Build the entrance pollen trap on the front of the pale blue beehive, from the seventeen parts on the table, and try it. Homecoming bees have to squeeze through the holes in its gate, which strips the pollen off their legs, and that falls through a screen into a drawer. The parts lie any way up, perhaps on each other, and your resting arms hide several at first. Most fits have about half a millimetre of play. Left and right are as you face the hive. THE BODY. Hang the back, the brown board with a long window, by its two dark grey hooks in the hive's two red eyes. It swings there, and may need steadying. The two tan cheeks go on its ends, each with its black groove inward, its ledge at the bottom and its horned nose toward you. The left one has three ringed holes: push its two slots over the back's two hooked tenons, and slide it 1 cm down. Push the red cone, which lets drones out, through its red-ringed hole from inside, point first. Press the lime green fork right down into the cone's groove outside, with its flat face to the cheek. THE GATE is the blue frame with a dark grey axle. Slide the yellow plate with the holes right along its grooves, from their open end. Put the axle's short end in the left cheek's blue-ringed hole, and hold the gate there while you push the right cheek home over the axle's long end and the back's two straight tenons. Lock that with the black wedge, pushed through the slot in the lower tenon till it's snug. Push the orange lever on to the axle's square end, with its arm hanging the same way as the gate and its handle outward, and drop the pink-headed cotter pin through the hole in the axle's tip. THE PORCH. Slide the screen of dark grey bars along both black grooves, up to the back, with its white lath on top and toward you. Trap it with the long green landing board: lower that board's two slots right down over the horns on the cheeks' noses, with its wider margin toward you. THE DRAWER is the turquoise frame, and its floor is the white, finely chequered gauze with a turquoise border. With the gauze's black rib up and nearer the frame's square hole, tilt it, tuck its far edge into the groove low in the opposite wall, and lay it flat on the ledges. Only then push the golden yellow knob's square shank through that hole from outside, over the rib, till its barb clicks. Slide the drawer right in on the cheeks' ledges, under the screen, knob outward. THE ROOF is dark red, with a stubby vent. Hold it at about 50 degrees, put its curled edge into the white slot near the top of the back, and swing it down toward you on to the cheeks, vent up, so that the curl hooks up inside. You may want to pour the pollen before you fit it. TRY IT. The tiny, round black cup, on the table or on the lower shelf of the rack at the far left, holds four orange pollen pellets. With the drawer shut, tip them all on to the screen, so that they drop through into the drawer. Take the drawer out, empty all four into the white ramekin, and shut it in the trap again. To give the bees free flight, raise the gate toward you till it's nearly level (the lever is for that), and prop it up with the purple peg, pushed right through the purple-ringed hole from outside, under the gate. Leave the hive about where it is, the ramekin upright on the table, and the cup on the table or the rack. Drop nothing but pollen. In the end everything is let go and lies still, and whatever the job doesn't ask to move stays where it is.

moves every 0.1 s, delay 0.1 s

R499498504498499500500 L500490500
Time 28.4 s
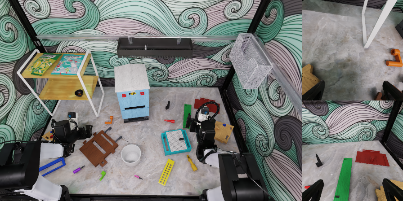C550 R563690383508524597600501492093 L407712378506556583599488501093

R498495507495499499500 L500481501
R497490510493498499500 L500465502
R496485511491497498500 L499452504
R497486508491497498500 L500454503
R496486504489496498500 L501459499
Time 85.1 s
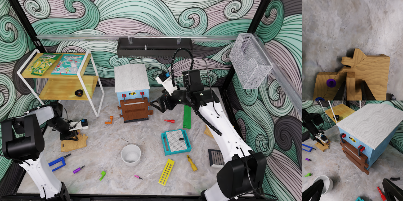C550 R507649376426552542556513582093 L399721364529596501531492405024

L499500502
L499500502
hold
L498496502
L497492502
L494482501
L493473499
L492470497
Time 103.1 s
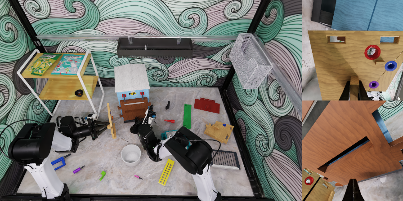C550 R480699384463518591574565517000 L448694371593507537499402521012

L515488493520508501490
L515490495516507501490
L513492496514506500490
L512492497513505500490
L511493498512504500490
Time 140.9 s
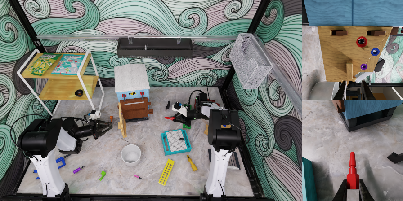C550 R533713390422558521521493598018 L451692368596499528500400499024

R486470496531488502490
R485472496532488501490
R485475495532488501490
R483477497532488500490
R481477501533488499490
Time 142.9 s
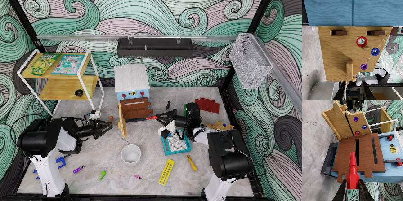C550 R505685376408519534487403521018 L451692368596499528500400499024

R466493523520501505490
R470503528513504504490
R472501531511506505490
R473495530511507507490
R474496528510506507490
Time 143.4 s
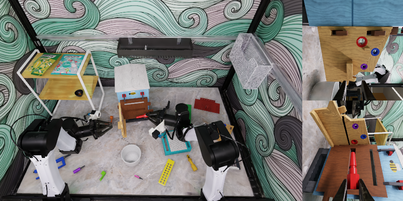C550 R492687381406512531491401508018 L451692368596499528500400499024

R476499524508506507490
R482498520508507507490
R485496518508507507490
R487496516507507506490
R488495515507506506490
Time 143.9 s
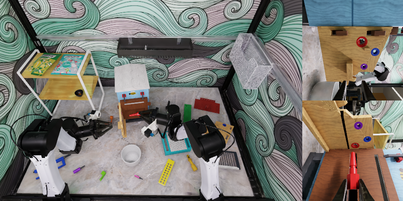C550 R484691384405506531495400506018 L451692368596499528500400499024

R491494514506506505490
R492494512506506504490
R493494511505506503490
R492494510505506503490
R493495510504506503490
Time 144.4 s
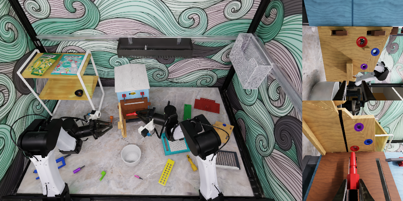C550 R480690385405504531497400504018 L451692368596499528500400499024

R494497510504507503490
R494497510504507503490
R495497511504506503490
R497496511504506503490
R499495512504506503490
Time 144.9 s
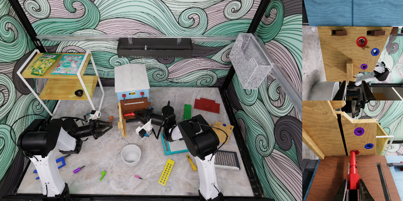C550 R478690384405504531497400504018 L451692368596499528500400499024

R500495511504506503490
R500495511504506503490
R500496511505506503490
R500496509504505502490
R500496506503504502490
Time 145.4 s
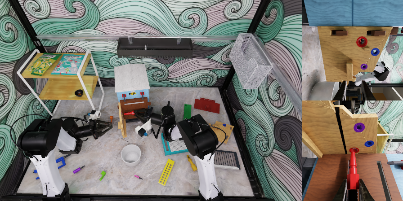C550 R478690386406502535499400503018 L451692368596499528500400499024

R500495503502502501490
R500496501
hold
hold
hold
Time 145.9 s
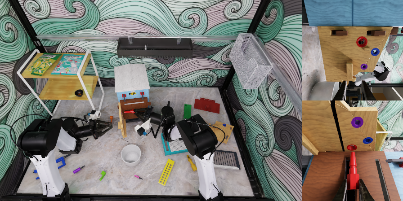C550 R478689387407500537500400501018 L451692368596499528500400499024

R497501499
R495501498
R493501498
R492502498
R494502500
R496503501
R498504501
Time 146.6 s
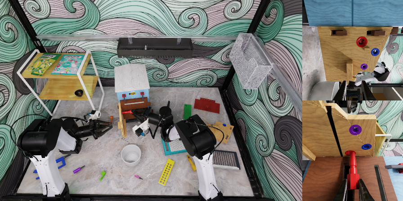C550 R475688386407500536500400500018 L451692368596499528500400499024

R498505501
R498505500
R499505500
R499505500
R499505500
R499505500
R499505500
R499505500
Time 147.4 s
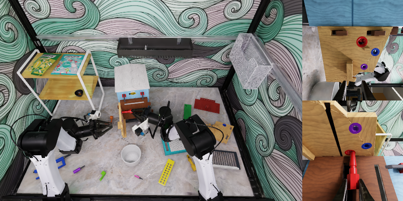C550 R475688387407500537500400500018 L451692368596499528500400499024

R499504499
R499503499
hold
hold
hold
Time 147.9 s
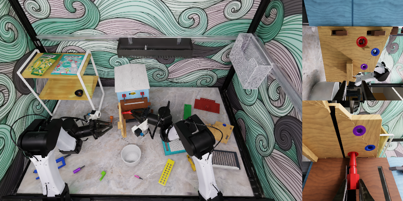C550 R474690386407501536499400501018 L451692368596499528500400499024

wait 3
R500499500
R498499499
R498499499
R498498500
R496499500
R495500500
R495500499
R496501500
R497502500
R498502500
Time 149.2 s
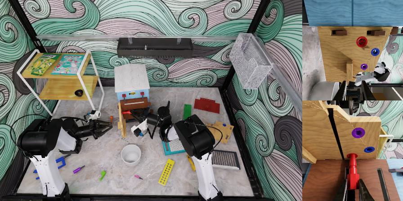C550 R473689386407501536500400501018 L451692368596499528500400499024

R498501500
R498501500
R498501500
hold
hold
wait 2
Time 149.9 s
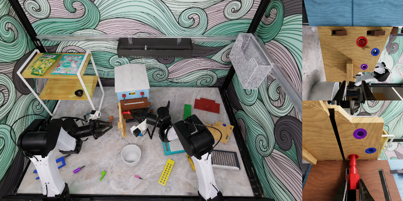C550 R473690386407501536499400501018 L451692368596499528500400499024

R498500500
R496500499
R495500499
R494500499
R494500499
R494500499
R492500499
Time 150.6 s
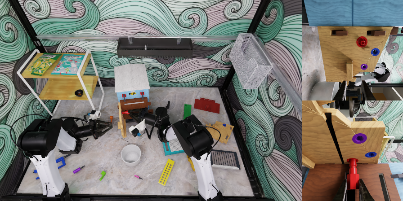C550 R470689386407501536499400501018 L451692368596499528500400499024

R490500499
R492500499
R494500499
R497500500
R497500500
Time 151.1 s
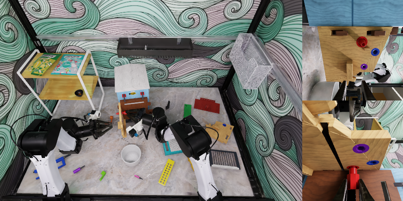C550 R468689385407501536499400501018 L451692368596499528500400499024

R497500499
R497499499
R497499499
R497499500
R497499500
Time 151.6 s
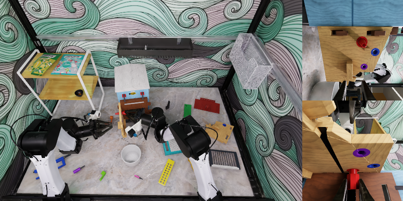C550 R466689385407501536499400501018 L451692368596499528500400499024

R495500500
R493500499
R493500499
R496500499
R498500499
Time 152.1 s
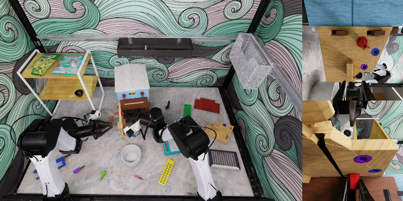C550 R465690385407501536499400501018 L451692368596499528500400499024

R498500499
R498500499
R498500499
R498500500
R498500499
R498500499
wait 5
R498500500500500500514
R498500500500500500513
R498500499500500500512
R503500501
R503501500
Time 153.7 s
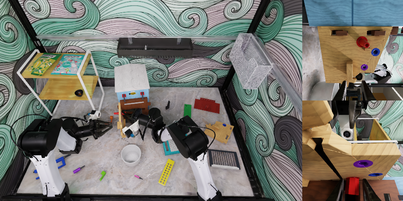C550 R463689385407501537499400500030 L451692368596499528500400499024

R503500500
R503500500
R503500500
R502501499
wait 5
R504500498
R508501496
R514500495
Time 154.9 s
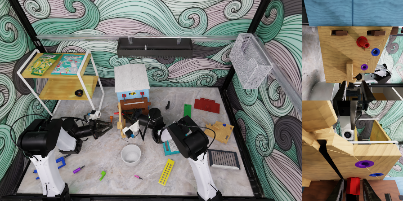C550 R464691384407502535498400502030 L451692368596499528500400499024

R518495495
R520494495
R518494495
R511493497
R508487498503501502500
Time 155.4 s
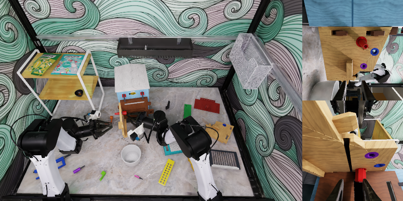C550 R470695381407505535497400505031 L451692368596499528500400499024

R507481499504501503500
R510480498505501503500
R511478499505501503500
R511477499506501504500
R508477500506501504500
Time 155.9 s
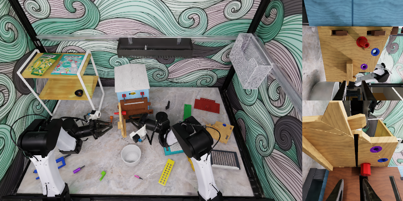C550 R473695380407506535496400506031 L451692368596499528500400499024

R505478500506501503500
R503478501506501503500
R502478501506501503500
R502479501505502503500
R502480502505502503500
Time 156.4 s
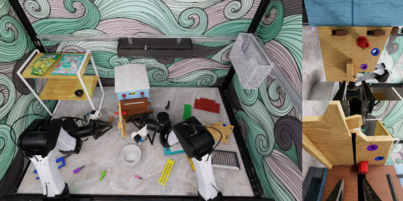C550 R474694380406505535497400505031 L451692368596499528500400499024

R502482502505502503500
R501488502503501502500
R501495502
R501499502
hold
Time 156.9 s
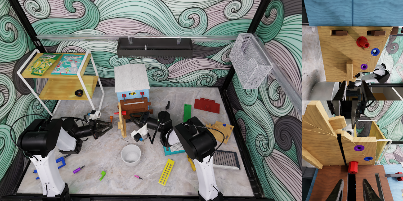C550 R474690380406501535499400500031 L451692368596499528500400499024

hold
R501500505499499501469
R502501509498498501469
R502501514496496501487
R501504514495494501500
R499511510493493500500
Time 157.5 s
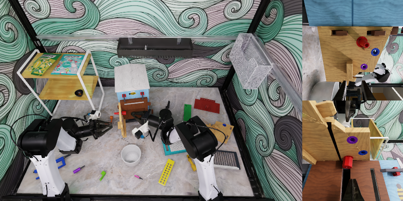C550 R476685384406497535502400498000 L451692368596499528500400499024

R496521506490493499500
R493526504489493498500
R490526501490494498500
R489523500492496498500
R489523499492497497500
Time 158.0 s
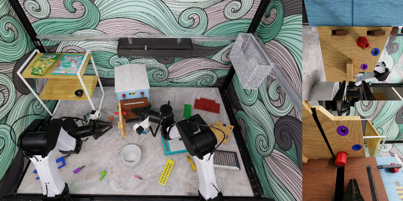C550 R475685386405497531504400500000 L451692368596499528500400499024

R489522498493497497500
R489522499493498497500
R489522498493498498500
R490522499493498498500
R492522500494498498500
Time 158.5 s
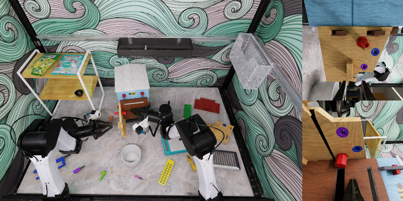C550 R474685386405497530503400501000 L451692368596499528500400499024

R494521501494499498500
R494521501494499498500
R494520500494499498500
R495518500495499498500
R496511499496499498500
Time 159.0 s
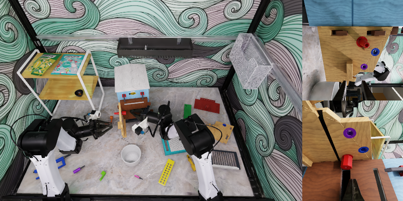C550 R473689386405500530502400505000 L451692368596499528500400499024

R498504500
hold
hold
hold
hold
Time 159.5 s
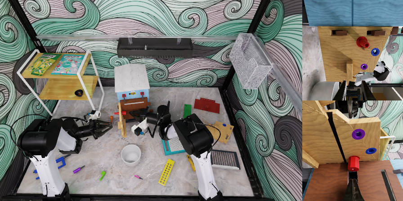C550 R472690386404501530501400507000 L451692368596499528500400499024

hold
R499499499
R498499499
R496499498
R494499498
R493499498
R493498499
R494499500
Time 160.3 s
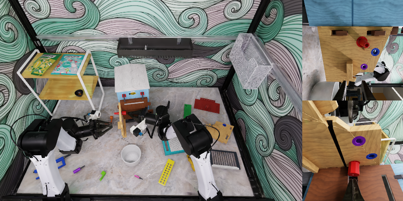C550 R470690385404501528501400507000 L451692368596499528500400499024

R494500501
R495500502
R495500502
R496502501
R495502500
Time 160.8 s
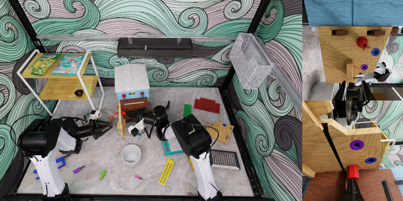C550 R468690385404501529501400507000 L451692368596499528500400499024

R496502500
R496502499
R496502498
R496502498
R496502498
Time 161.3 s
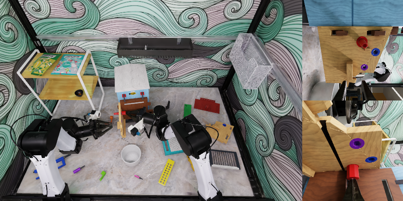C550 R468690385405501530501400507000 L451692368596499528500400499024

R496502498
R496502497
R497501497
R497500496
R497500496
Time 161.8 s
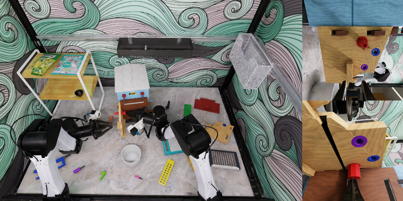C550 R468690386405501532501400507000 L451692368596499528500400499024

R498500496
R498500497
R498500497
R498500497
R498500497
R498500497
R498500497
R498500497
R498500497
R499500497
R499500497
R499500497
R499500497
R499500498
R499501498
R499501498
R499501498
R499501498
R499501498
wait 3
R503501499
R507501500
R511501501
R515502502
R517502503
